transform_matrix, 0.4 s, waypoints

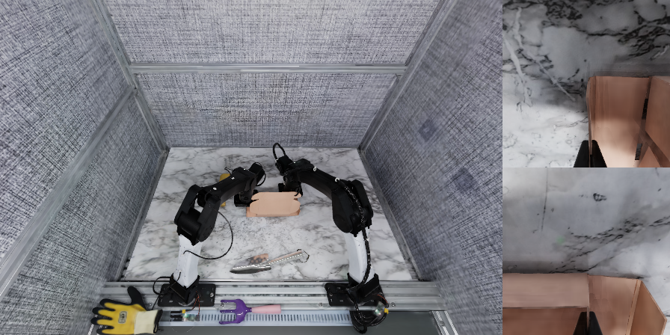R 384 -97 35, 7 2 -100, 6 -100 -2, 2. L 351 94 35, 12 1 -99, 4 -100 -1, 2. Camera -124 72 881, 64 0 -77, 0 -100 0
right matrix: 0.995 0.064 0.074 0.384 0.062 -0.998 0.024 -0.097 0.076 -0.019 -0.997 0.035; gripper: 0.002
left matrix: 0.992 0.039 0.118 0.351 0.038 -0.999 0.015 0.094 0.119 -0.010 -0.993 0.035; gripper: 0.002

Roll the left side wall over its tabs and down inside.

right matrix: 0.982 0.056 0.182 0.381 0.054 -0.998 0.017 -0.097 0.183 -0.007 -0.983 0.027; gripper: 0.016
left matrix: 0.993 0.030 0.117 0.351 0.028 -0.999 0.015 0.094 0.118 -0.012 -0.993 0.035; gripper: 0.000
